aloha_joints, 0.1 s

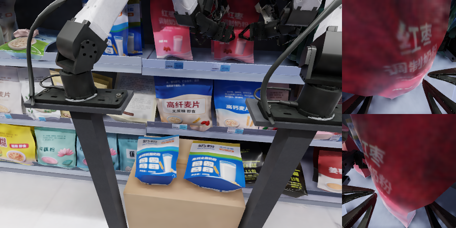R joints -11 124 64 29 -47 -22, 522 -225 119, 72 60 -34, 64 -77 -2, 92. L joints -33 138 87 30 10 1, 524 -122 110, 68 -64 -36, -68 -74 5, 92. Camera -362 3 282, 83 9 -56, 12 -99 1
[-0.573, 2.415, 1.511, 0.527, 0.182, 0.020, 1.00, -0.194, 2.170, 1.125, 0.512, -0.813, -0.381, 1.00]

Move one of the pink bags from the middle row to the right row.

[-0.557, 2.277, 1.254, 0.695, 0.154, 0.002, 1.00, -0.280, 2.075, 0.940, 0.642, -0.884, -0.332, 1.00]
